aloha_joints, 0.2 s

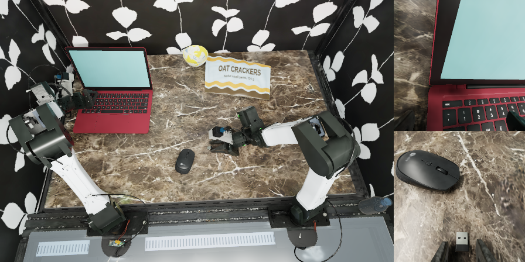R joints 26 106 42 6 -48 -49, 263 -35 14, 0 82 -57, 100 -1 -2, 29. L joints 32 129 83 -3 42 15, 513 486 35, 77 -31 -56, -15 -94 32, 94. Camera -97 47 858, 46 -2 -89, -4 -100 0
[0.552, 2.250, 1.457, -0.048, 0.726, 0.255, 0.98, 0.462, 1.846, 0.736, 0.104, -0.832, -0.857, 0.31]

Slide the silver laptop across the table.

[0.528, 2.235, 1.412, -0.013, 0.706, 0.234, 1.00, 0.462, 1.847, 0.736, 0.105, -0.832, -0.857, 0.29]
